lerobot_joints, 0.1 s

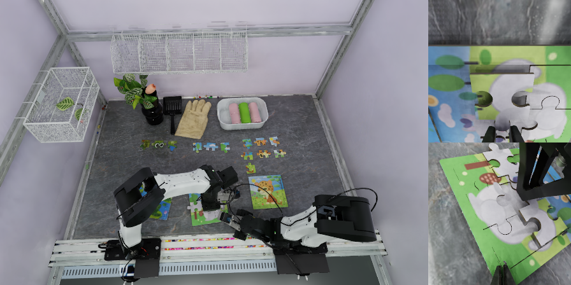R joints 80 79 4 35 18 -3, 98 -45 19, 43 67 -60, 90 -36 24, 0. L joints -61 107 69 -52 0 22, 159 22 25, -1 2 -100, -99 -12 1, 12. Camera -144 12 970, 53 -1 -85, -3 -100 0
{"right_j1.pos": 79.8, "right_j2.pos": 79.4, "right_j3.pos": 4.4, "right_j4.pos": 35.4, "right_j5.pos": 17.7, "right_j6.pos": -3.2, "right_grip.pos": 0, "left_j1.pos": -61.5, "left_j2.pos": 107.3, "left_j3.pos": 69.2, "left_j4.pos": -52.4, "left_j5.pos": -0.2, "left_j6.pos": 22.4, "left_grip.pos": 13}

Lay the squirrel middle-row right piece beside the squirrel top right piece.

{"right_j1.pos": 79.8, "right_j2.pos": 78.9, "right_j3.pos": 5.0, "right_j4.pos": 33.0, "right_j5.pos": 17.5, "right_j6.pos": -3.1, "right_grip.pos": 0, "left_j1.pos": -61.5, "left_j2.pos": 106.0, "left_j3.pos": 69.3, "left_j4.pos": -52.7, "left_j5.pos": -0.3, "left_j6.pos": 22.4, "left_grip.pos": 0}
